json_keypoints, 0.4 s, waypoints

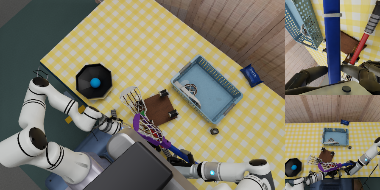R 294 -137 208, 53 52 -67, -84 21 -51, 21, tips -10 80 127, -9 125 135, -15 89 80, -33 88 75, -52 93 72. L 195 -80 167, -58 -82 5, 69 -52 -50, 14, tips -7 81 127, -5 121 134, 5 90 80, 22 91 75, 41 97 72. Camera 210 -18 1110, 17 16 -97, 67 -74 0
{"right": {"points": [229.8, -198.6, 288.3, 311.1, -140.8, 218.4, 276.8, -132.3, 197.6], "thumb": [-10.3, 79.6, 126.8], "index": [-8.7, 125.0, 134.6], "middle": [-15.5, 88.7, 80.4], "ring": [-33.3, 87.9, 75.4], "little": [-52.4, 93.3, 72.2]}, "left": {"points": [264.4, 18.4, 160.5, 207.1, -88.4, 158.6, 183.7, -70.8, 175.4], "thumb": [-6.8, 81.3, 127.1], "index": [-4.7, 120.7, 134.2], "middle": [4.6, 90.3, 80.0], "ring": [22.4, 91.2, 75.2], "little": [41.0, 97.3, 72.3]}}

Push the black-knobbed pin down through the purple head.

{"right": {"points": [229.7, -198.7, 288.5, 302.2, -138.8, 213.3, 285.5, -134.7, 203.1], "thumb": [-10.3, 78.7, 127.0], "index": [-8.7, 124.5, 134.4], "ring": [-33.3, 87.9, 75.3]}, "left": {"points": [250.7, 57.5, 143.2, 208.9, -50.9, 174.8, 199.4, -41.1, 189.4], "thumb": [-6.8, 81.2, 127.1], "index": [-4.7, 120.6, 134.1]}}
